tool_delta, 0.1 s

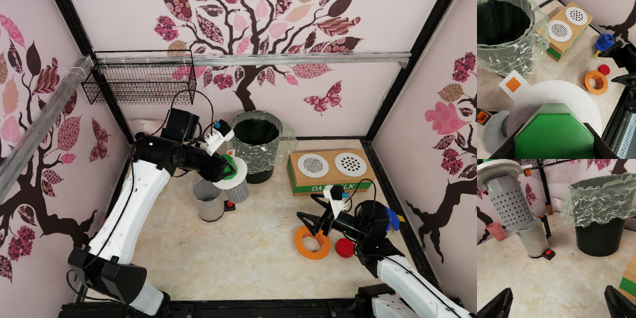R 209 699 401, -78 16 60, 62 17 76, 91. L -43 561 450, 63 69 35, 63 -19 -76, 56. Camera 905, -1 76 65, 100 1 0

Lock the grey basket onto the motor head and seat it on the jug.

R478524485483490513501 L486455494518484494459
